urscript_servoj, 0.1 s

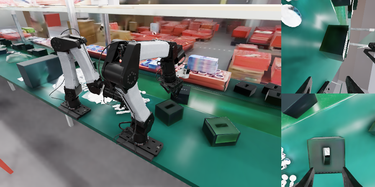R joints -6 66 58 -65 4 17, 231 -268 154, 28 -11 -96, -40 -92 -1, 49. L joints -66 93 18 51 -2 -91, 160 -114 71, 40 -83 -40, 17 -36 92, 59. Camera -393 -500 545, 71 48 -52, 55 -83 -1
servoj([-0.1043, 1.1573, 1.0039, -1.1309, 0.0762, 0.2907]) # right
rq_move(123) # right
servoj([-1.1516, 1.6191, 0.3199, 0.8876, -0.0274, -1.5852]) # left
rq_move(96) # left

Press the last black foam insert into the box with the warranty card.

servoj([-0.0864, 1.1478, 1.0278, -1.1678, 0.1001, 0.3093]) # right
rq_move(120) # right
servoj([-1.1547, 1.5469, 0.3126, 0.9447, -0.0312, -1.5841]) # left
rq_move(93) # left
